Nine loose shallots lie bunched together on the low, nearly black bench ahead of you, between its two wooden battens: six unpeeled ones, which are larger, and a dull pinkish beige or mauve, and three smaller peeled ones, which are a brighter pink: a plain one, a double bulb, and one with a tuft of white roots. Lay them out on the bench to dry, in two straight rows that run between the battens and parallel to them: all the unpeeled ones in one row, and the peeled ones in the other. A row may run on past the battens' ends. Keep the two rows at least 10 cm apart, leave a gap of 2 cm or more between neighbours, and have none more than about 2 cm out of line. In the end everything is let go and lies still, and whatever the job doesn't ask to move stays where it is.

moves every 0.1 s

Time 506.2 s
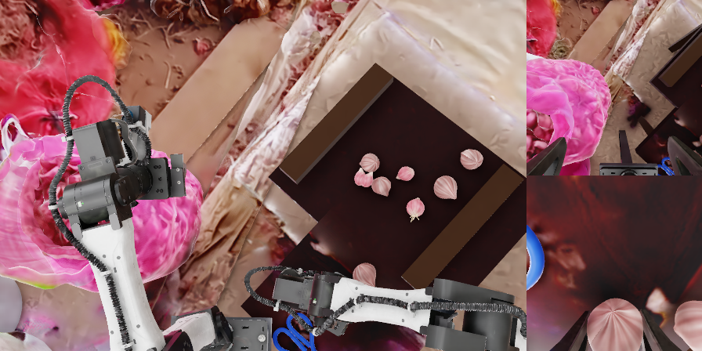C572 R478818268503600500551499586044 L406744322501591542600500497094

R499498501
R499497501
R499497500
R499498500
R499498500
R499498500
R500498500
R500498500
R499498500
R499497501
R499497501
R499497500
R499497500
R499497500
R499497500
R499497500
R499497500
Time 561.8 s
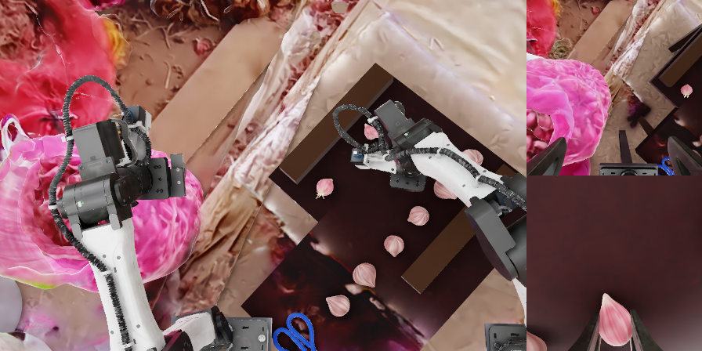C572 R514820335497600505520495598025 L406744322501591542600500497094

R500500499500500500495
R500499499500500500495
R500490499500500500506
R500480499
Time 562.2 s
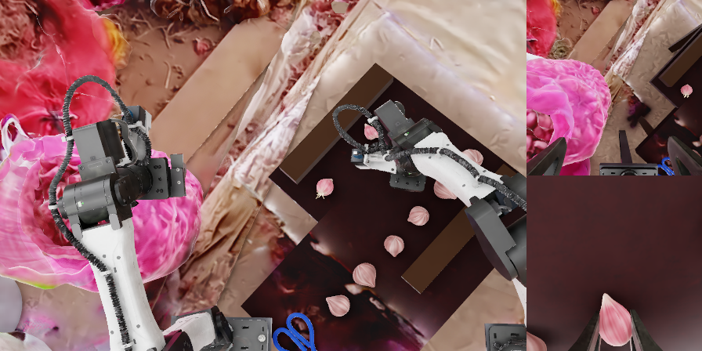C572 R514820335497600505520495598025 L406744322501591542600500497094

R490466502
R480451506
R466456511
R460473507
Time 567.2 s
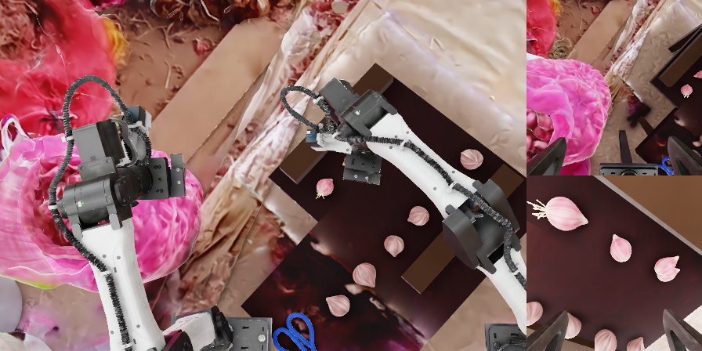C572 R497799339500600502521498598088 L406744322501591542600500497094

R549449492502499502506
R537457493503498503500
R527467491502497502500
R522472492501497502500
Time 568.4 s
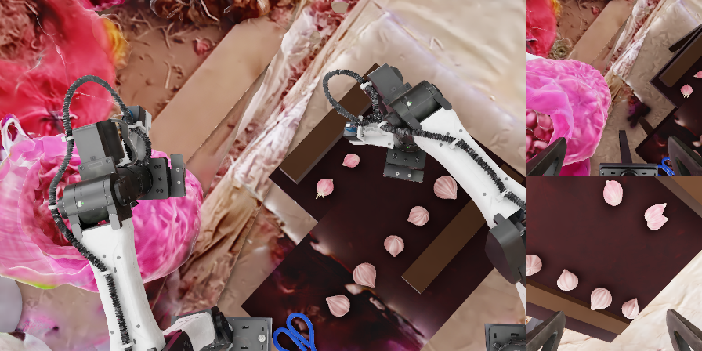C572 R513787337499600504521496598092 L406744322501591542600500497094

R512477492
R510479492
R509480492
R509480492
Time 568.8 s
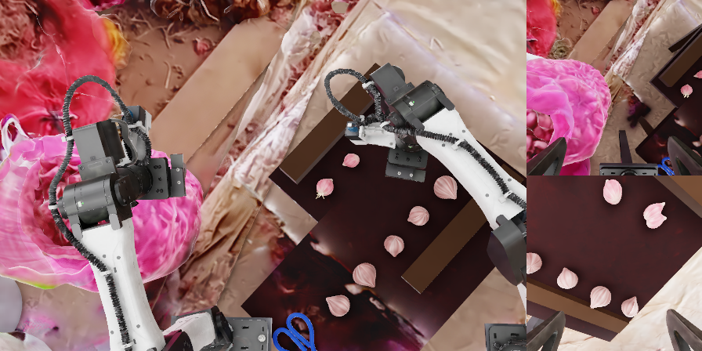C572 R514786337499600504520496598092 L406744322501591542600500497094

R509480492
R508482493
R506489495
R502497497
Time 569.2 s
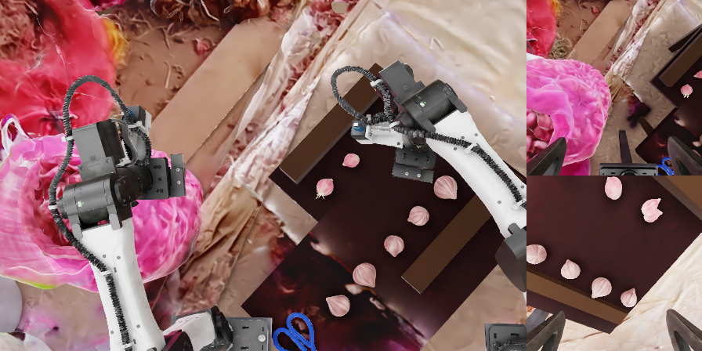C572 R516781335498600506520495598092 L406744322501591542600500497094

R500502499
R499504500
R498503500
R498503501
R498503501
R498503501
R498503501
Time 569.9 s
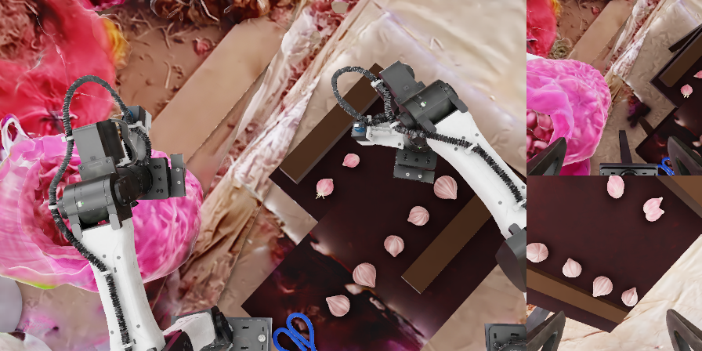C572 R516781335498600505519495598092 L406744322501591542600500497094

R499503501
R499503501
R499503501
R499503501
R499503501
R499503501
R499503501
R499502501
hold
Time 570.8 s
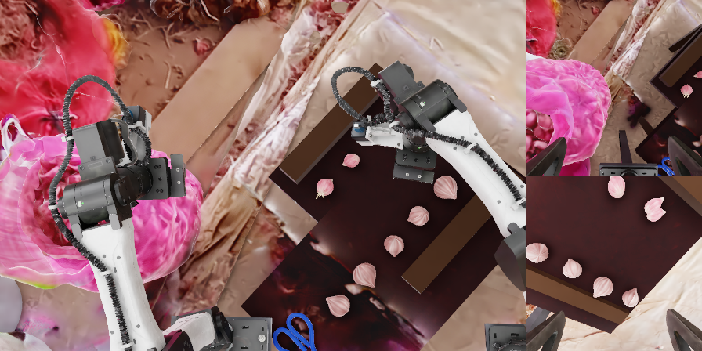C572 R516781335498600504519496598092 L406744322501591542600500497094

hold
hold
hold
hold
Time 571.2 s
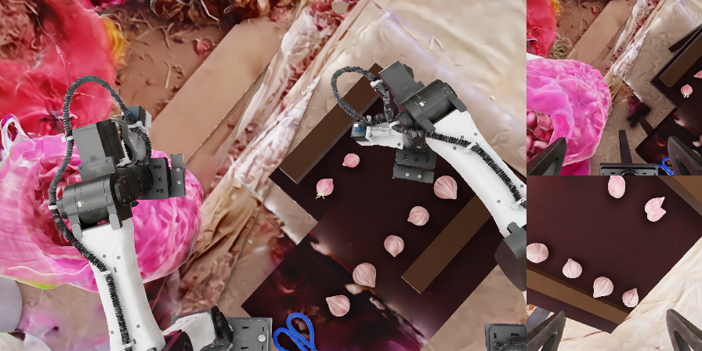C572 R516781335498600504519496598092 L406744322501591542600500497094

hold
hold
hold
hold
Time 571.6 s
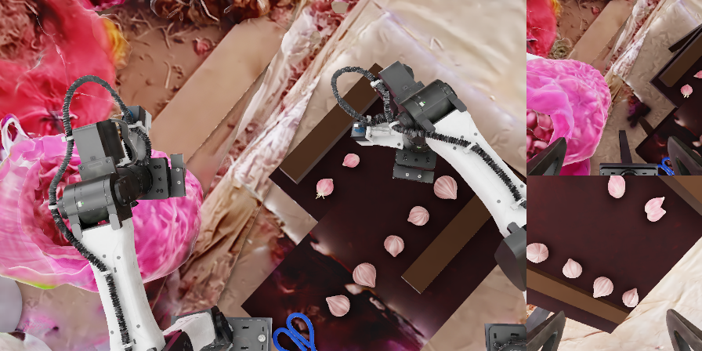C572 R516781335498600504519496598092 L406744322501591542600500497094

hold
hold
hold
hold
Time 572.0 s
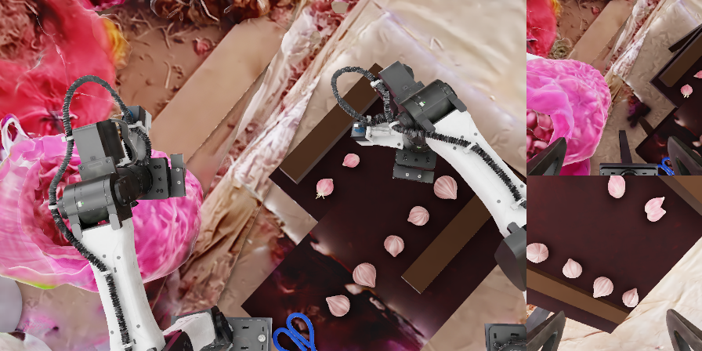C572 R516781335498600504519496598092 L406744322501591542600500497094

done
